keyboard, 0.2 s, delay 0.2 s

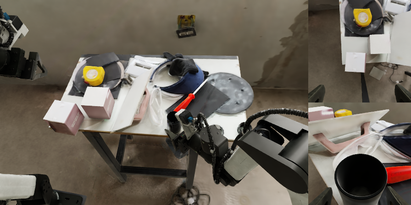R 17 670 370, -62 25 75, 77 -1 64, 73. L -375 396 404, 9 88 46, 98 0 -18, 94. Camera 710, -7 82 57, 100 9 0

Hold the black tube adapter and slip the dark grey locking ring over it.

R> a1 f1 w1 x1
